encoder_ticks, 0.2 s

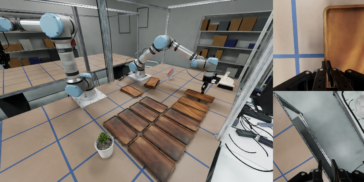R joints -49 -89 88 -89 -89 -19, -286 -799 349, 0 -1 -100, -86 50 -1, 22. L joints -78 -136 -67 -64 90 13, 785 410 55, 0 0 -100, 1 -100 0, 6. Camera 958 -691 592, -61 62 -50, 72 70 0
1489,1038,3055,1033,1040,1836,22,1165,500,1289,1320,3072,2197,6

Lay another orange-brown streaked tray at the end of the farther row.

1489,1038,3055,1033,1040,1836,22,1165,489,1279,1339,3071,2198,0
